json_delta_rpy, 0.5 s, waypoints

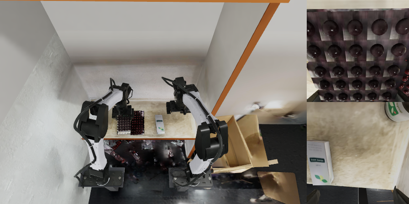R 326 -163 510, 18 1 -98, 8 -100 1, 91. L 329 150 417, -7 2 -100, 9 -100 -2, 79. Camera -159 -25 1310, 57 0 -82, 1 -100 1

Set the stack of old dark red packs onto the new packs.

{"right": {"position": {"x": 0.1, "y": 0.0, "z": 0.0}, "rotation": {"roll": 0.0, "pitch": 0.1, "yaw": -0.1}, "grip": 1.00}, "left": {"position": {"x": 6.7, "y": -68.8, "z": 10.5}, "rotation": {"roll": -0.6, "pitch": -3.0, "yaw": -1.8}, "grip": 0.74}}
